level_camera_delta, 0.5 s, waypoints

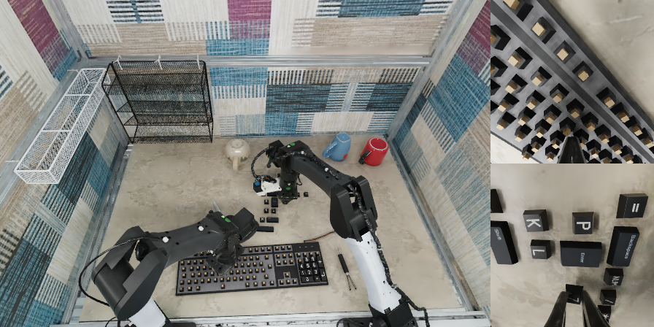R 127 869 533, 0 100 -5, 5 5 100, 15. L -72 870 298, -1 100 -3, 66 3 75, 0. Camera 899, -1 78 63, 100 2 0

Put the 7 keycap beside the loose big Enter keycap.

R499511507503499499485 L505516504502501498500
